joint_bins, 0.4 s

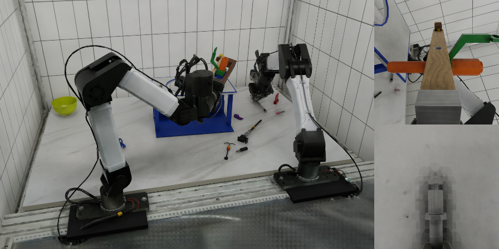R joints -8 138 109 -31 -4 -7, 577 -373 15, 50 0 -87, 0 -100 0, 9. L joints -75 83 42 42 -45 -75, 219 -57 263, 86 -50 0, -13 -22 97, 24. Camera -759 259 685, 85 -19 -49, -22 -98 0

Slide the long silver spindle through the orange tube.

115 102 94 126 116 98 0 128 128 128 128 128 128 0
